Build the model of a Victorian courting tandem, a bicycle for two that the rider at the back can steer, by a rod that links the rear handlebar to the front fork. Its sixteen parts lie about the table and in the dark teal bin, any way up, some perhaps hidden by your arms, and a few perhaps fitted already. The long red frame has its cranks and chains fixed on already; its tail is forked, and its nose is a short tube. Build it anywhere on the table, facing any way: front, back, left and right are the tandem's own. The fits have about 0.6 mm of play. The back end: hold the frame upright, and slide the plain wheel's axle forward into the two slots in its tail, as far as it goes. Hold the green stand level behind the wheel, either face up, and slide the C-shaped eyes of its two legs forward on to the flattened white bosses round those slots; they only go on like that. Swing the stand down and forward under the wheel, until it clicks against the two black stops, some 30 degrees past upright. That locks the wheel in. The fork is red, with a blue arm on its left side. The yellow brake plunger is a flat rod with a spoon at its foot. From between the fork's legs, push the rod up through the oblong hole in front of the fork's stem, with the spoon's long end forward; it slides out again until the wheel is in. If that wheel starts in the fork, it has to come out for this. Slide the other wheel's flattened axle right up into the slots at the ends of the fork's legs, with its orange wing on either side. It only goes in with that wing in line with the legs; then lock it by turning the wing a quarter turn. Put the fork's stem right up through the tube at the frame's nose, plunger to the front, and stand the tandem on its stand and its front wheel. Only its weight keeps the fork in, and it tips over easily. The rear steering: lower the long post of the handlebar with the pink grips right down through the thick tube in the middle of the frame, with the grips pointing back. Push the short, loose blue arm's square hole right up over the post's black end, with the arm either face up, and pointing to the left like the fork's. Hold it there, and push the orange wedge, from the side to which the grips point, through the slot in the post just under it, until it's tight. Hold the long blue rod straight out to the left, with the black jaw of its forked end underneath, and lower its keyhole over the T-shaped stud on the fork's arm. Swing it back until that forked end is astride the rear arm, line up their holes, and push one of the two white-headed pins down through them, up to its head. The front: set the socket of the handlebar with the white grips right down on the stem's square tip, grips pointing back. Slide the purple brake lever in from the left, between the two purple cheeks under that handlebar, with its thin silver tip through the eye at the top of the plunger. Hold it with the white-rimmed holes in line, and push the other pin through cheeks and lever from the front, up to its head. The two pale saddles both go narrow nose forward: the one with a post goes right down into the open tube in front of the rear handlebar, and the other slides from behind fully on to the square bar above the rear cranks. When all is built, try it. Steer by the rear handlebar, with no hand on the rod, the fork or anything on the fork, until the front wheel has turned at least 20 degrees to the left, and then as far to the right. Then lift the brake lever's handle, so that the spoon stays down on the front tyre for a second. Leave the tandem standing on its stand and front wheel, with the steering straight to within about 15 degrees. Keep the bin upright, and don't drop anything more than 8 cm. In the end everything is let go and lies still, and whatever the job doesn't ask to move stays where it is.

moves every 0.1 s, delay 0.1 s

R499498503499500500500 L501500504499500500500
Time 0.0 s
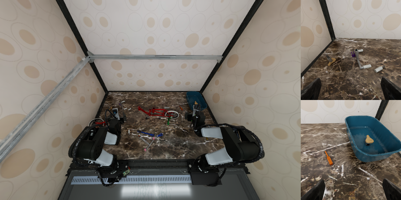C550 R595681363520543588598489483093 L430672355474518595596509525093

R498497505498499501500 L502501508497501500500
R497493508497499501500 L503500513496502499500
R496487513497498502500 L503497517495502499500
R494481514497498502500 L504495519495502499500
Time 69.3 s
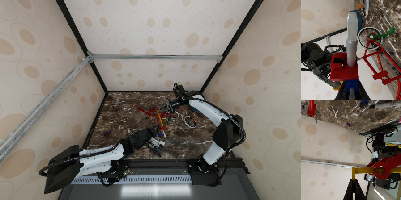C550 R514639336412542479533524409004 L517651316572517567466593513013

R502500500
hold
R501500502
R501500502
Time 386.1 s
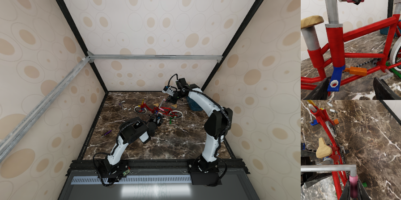C550 R533655373443579522543506590012 L519680358536504593590524464069

L505499511
L506502510
L506503510
L504504507
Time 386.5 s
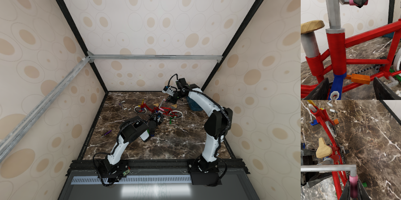C550 R533655373443579522543506590012 L521679361536502593590523464069

L503504505
L502504503
L502504503
L502503503
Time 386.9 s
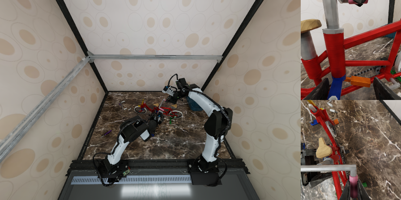C550 R533655373443579522543506590012 L521679362537503593590523464069

L502502503
L501502502
L500502501
hold
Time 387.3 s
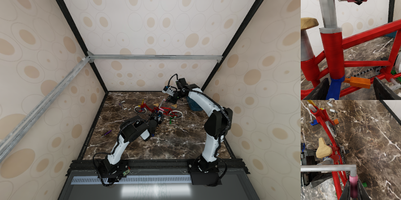C550 R533655373443579522543506590012 L521680363537504593590524463069

hold
hold
hold
hold
L500499500501500501489
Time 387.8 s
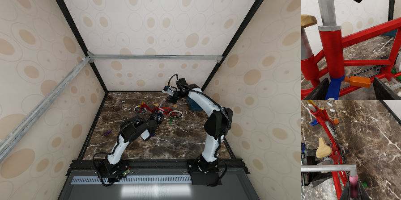C550 R533655373443579522543506590012 L521680363537504593590524463069

L500499500501500501489
L500499500501500501493
hold
hold
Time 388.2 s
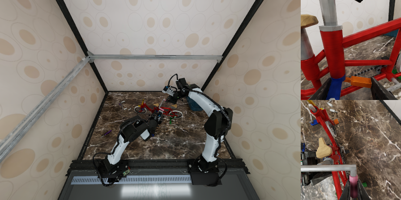C550 R533655373443579522543506590012 L521680363537504593590524464059

hold
L501499500501500500495
L501499500501500500495
hold
L500499499500500500506
hold
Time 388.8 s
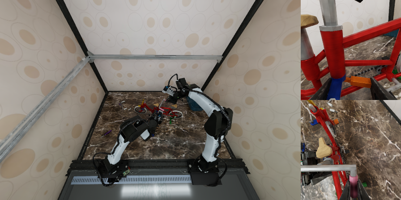C550 R533655373443579522543506590012 L521680363536504593590524464057

L500499500500500500490
hold
hold
hold
L500500500500500500504
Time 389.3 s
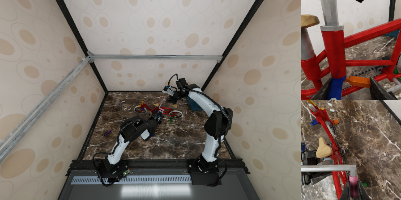C550 R533655373443579522543506590012 L521680363536504593590524464055

hold
hold
hold
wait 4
L500500500500500500514
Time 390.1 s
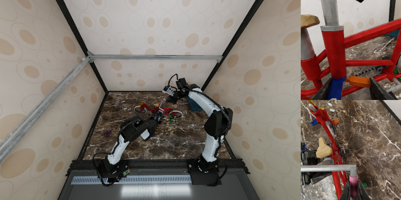C550 R533655373443579522543506590012 L521680363536504593590524464055

L500500500500500500507
hold
hold
hold
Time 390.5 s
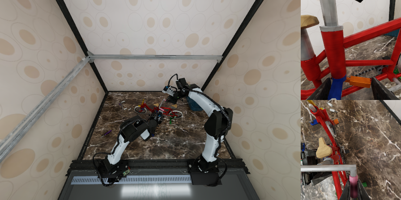C550 R533655373443579522543506590012 L521680363536504593590525464063

hold
hold
L500500500500500500504
hold
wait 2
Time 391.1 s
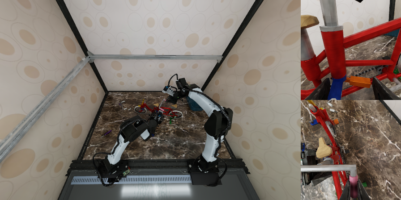C550 R533655373443579522543506590012 L521680363536504593590525464066

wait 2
L499500496
L497500492
L494500486
L492499480
L491494478
L491487480502499497500
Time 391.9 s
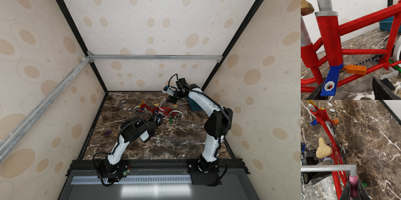C550 R533655373443579522543506590012 L520684359538508592588527462066

L491482484504498495500
L492478491504497494500
L493479492504497494500
L492481492504497495500
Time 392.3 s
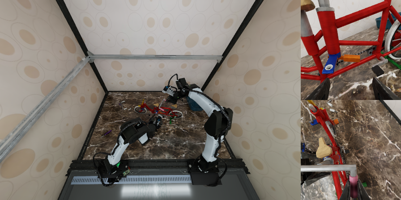C550 R533655373443579522543506590012 L519684354539508592588527461066

L492482490503498495500
L493483490503498496500
L493482490503498495500
L494482492503498495500
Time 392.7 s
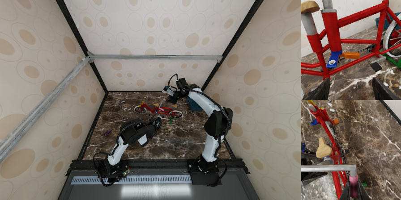C550 R533655373443579522543506590012 L517684352539508592588527461066

L494483494503497495500
L495482497504497495500
L495482498504497495500
L495482499504498495500
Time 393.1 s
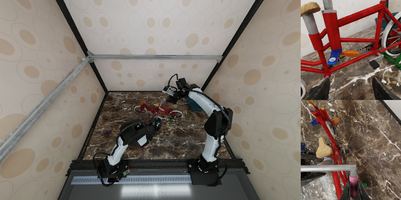C550 R533655373443579522543506590012 L517684350538509592588528461066

L496482499504498495500
L497483499504498495500
L498485499504499495500
L499489499503499495500
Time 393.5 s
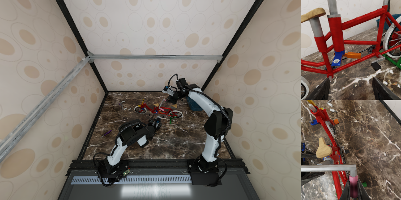C550 R533655373443579522543506590012 L516682350537508593589527463066

L499490500503500496500
L500489500503500495500
L501489500503500495500
L501489500503500495500
L501489500503500495500
L501489501503500496500
L501489501503500496500
L501490501503500496500
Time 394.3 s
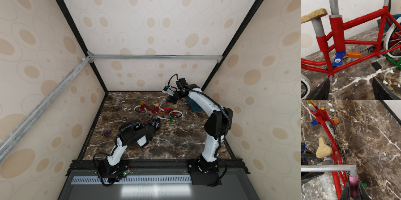C550 R533655373443579522543506590012 L516682350536508593589527463066

L501491501503500496500
L500491500503500496500
L501491500503500496500
R497499502501494499500 L500491500503500496500
R495499505502490499500 L501491501503500496500
R495499505502490499500 L500491501503500496500
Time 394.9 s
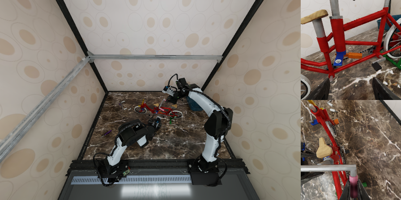C550 R533654373443580520541506591012 L516682350536507593589527463066

R493500506503487500500 L500491501503500496500
R493499507504484500500 L500491500503500496500
R492499508505481500500 L500491501503500496500
R492499508505480501500 L500491501503500496500
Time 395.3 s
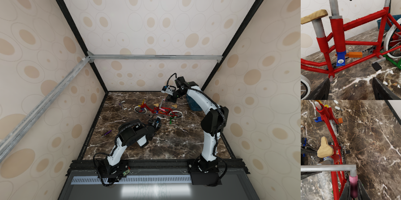C550 R531654375442580515529503596012 L516682350536507593589527463066

R494499504504485501500 L500491501503500496500
R497500503503490501500 L500491501503500496500
R498500501502495501500 L500491501503500496500
R498501502501497502500 L500491501503500496500
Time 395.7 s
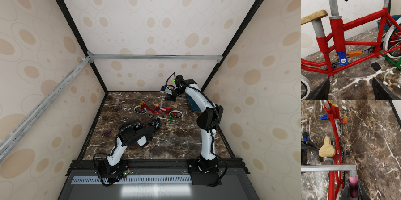C550 R530654375441580511518500598012 L516682350536507593589527463066

R498501502 L500491500503500496500
R499501502 L500491500503500496500
R499501502 L500491500503500496500
R499501502 L500491501503500496500
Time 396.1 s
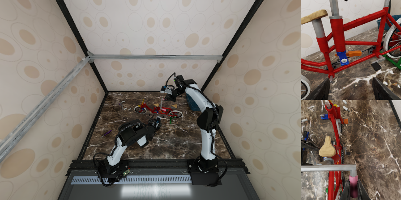C550 R530654375440579510516499599012 L516682350536507593589527463066

R499501502 L500491500503500496500
R498500501 L500491500503500496500
L500490500503500496500
L500490500503500496500
